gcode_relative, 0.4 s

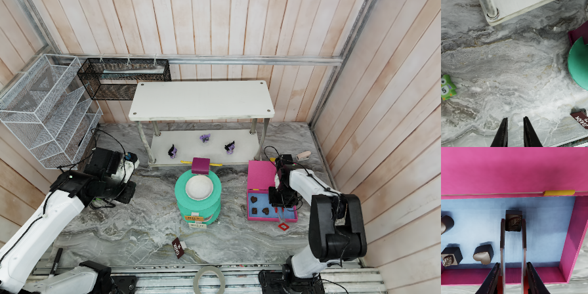R 263 -302 49, 4 -1 -100, -10 -100 0, 29. L 259 230 193, 43 -11 -90, -34 -94 -4, 15. Camera -118 -57 882, 63 -2 -78, -2 -100 1

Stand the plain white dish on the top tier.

T1 G91 G1 X0.0 Y0.0 Z-0.3 A0.0 B0.0 C0.0 S22.3
T2 G91 G1 X1.2 Y6.9 Z-3.5 A-0.5 B0.7 C2.3 S15.0
